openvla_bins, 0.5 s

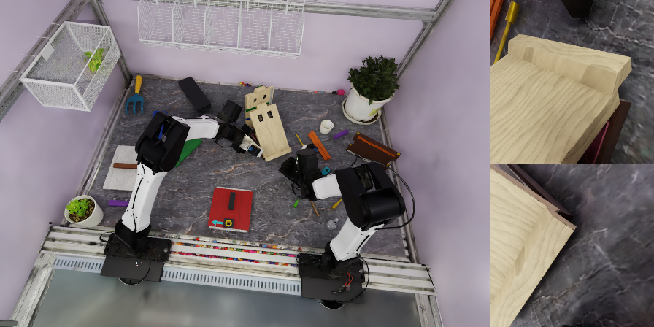R 149 6 1011, -32 -28 91, 71 56 42, 0. L 51 -67 1037, 76 32 56, -52 82 23, 0. Camera 888, 2 -50 -87

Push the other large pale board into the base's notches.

123 124 136 126 129 125 0 128 128 128 128 128 128 0
